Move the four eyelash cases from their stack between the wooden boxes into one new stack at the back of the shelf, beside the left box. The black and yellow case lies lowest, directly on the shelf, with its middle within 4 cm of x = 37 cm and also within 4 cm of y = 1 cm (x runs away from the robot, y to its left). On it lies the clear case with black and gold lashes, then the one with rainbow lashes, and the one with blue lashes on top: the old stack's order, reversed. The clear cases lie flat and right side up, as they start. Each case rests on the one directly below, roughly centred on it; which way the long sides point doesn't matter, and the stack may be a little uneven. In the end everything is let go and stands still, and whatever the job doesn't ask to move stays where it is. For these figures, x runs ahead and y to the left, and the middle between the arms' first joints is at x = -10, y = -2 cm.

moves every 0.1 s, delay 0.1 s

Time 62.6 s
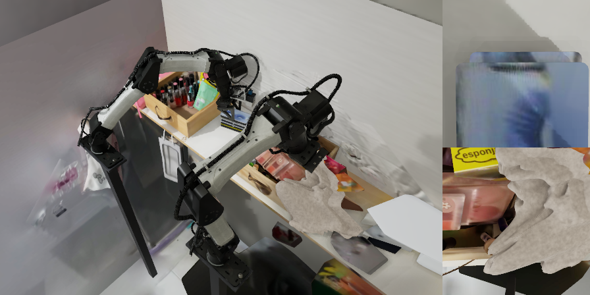C550 R559685388534588533570500429094 L521745488534592480456497410058

L504505496
L504505496
L503505496
L501506497500499501522
L499505500500499501522
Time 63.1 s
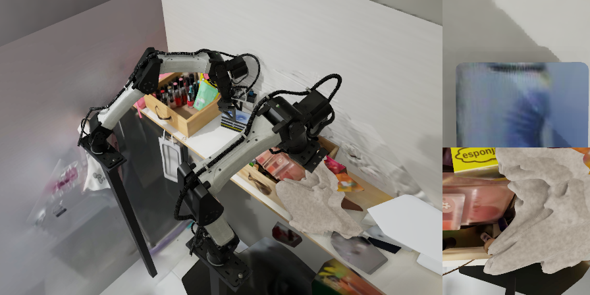C550 R559685388534588533570500429094 L522745487535592480457497410061

L499503502501499501516
L498504502
L498503501
L498502501
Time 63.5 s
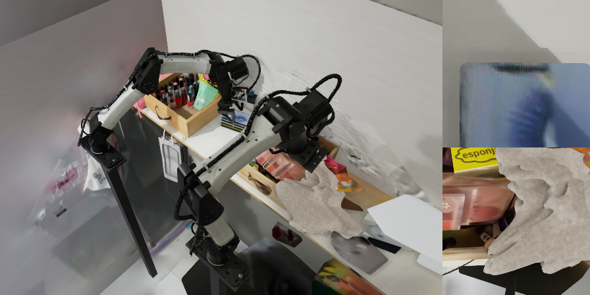C550 R559685388534588533570500429094 L522746487535592481457498410079

L499493500
L499484500
L497464500500500501506
L495445500500500501506
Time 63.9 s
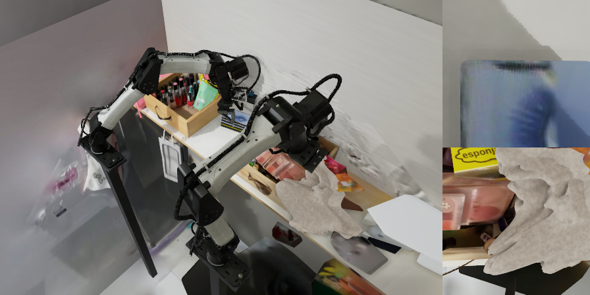C550 R559685388534588533570500429094 L522745488535592482458498409081

L478436497501500503512
L459438494500500507510
L449454492500500510505
L453451493501501506500
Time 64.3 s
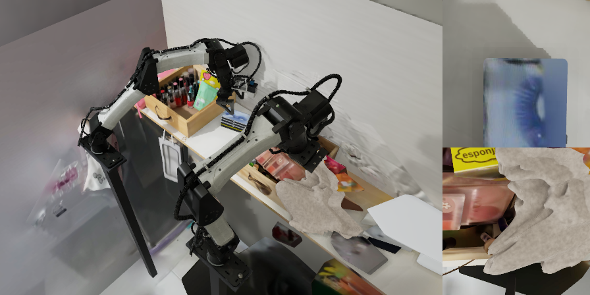C550 R559685388534588533570500429094 L520732487533593482458497409094

L468452495
L478462497
L485474499
L487481500
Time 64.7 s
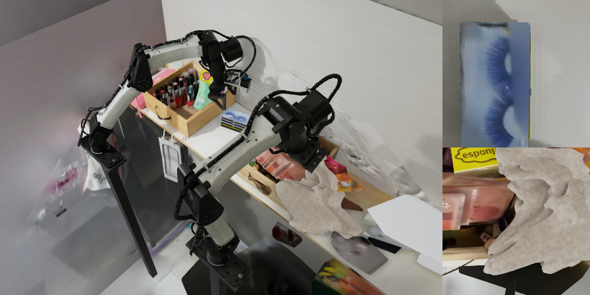C550 R559685388534588533570500429094 L513724486530594483458497409094

L488481500
L489481500
L490481501
L493483501
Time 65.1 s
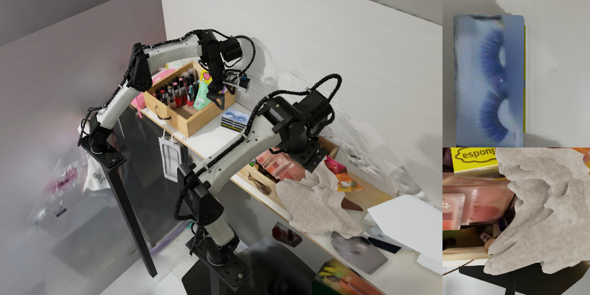C550 R559685388534588533570500429094 L512723485529594482457496410094

L496490502
L499497501
L501503500
L502503500
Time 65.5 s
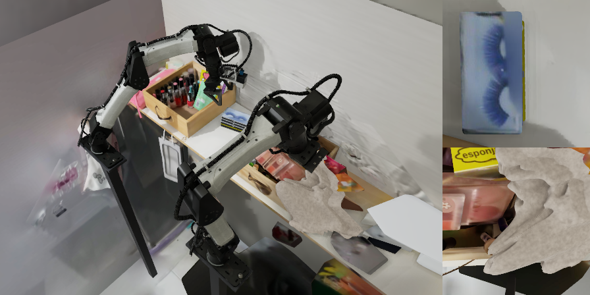C550 R559685388534588533570500429094 L510719486530594483457498410094

L502503500
L502503500
L502503500
L502503500
L502503500
L502503500
L502503500
L501503500
L501503500
L501503500
L501503500
L501503500
L501503500
L501502500
L501502500
L501502500
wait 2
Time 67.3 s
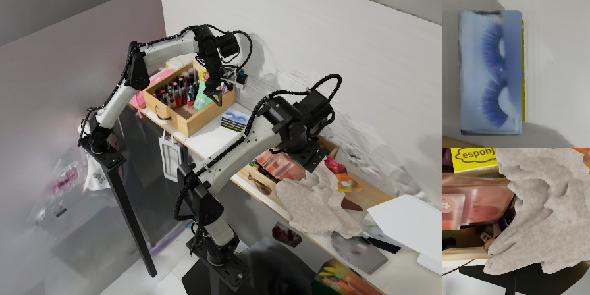C550 R559685388534588533570500429094 L510720486530594483457497410094

L501498500
hold
hold
hold
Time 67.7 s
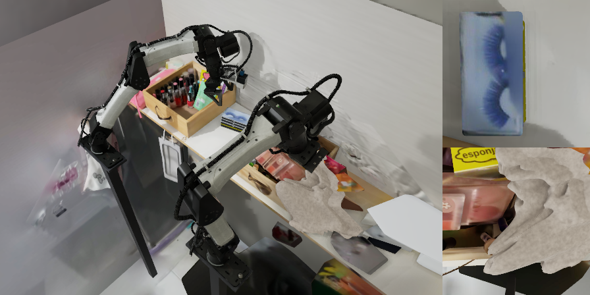C550 R559685388534588533570500429094 L510719486530594483457498410094

hold
hold
hold
hold
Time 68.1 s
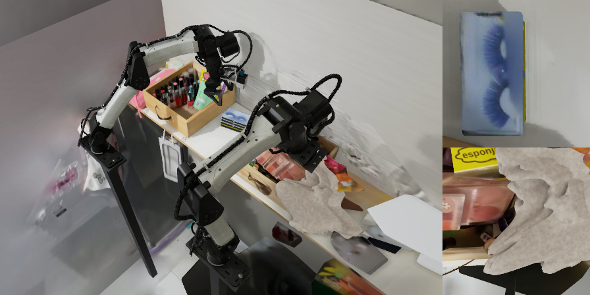C550 R559685388534588533570500429094 L510719486530594483457498410094

done
